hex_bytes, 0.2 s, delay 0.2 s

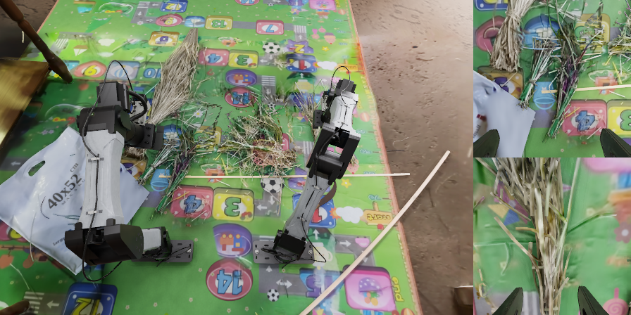R 342 851 593, 1 96 28, 100 1 -7, 52. L -267 648 400, 3 92 38, 100 0 -7, 92. Camera 915, 0 88 47, 100 0 0

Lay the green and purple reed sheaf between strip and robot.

7B07DA68A7CA85286F6EA7C587994C7D772A860000
